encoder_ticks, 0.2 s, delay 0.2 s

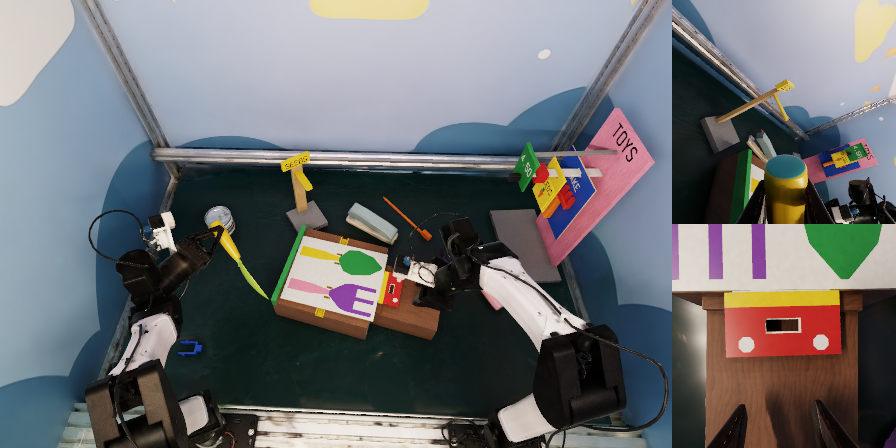R joints 17 91 65 -50 -23 -57, 292 -148 105, 9 44 -89, 97 -23 -1, 44. L joints 25 73 31 38 56 -58, 359 307 235, 84 -54 -6, -22 -43 88, 26. Camera -100 17 963, 56 4 -83, 4 -100 -1
2237,3082,2789,1476,1786,1399,44,2327,2876,2400,2476,2690,1387,26

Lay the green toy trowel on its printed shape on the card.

2276,3125,2810,1517,1816,1427,44,2255,2894,2317,2818,2623,1192,15
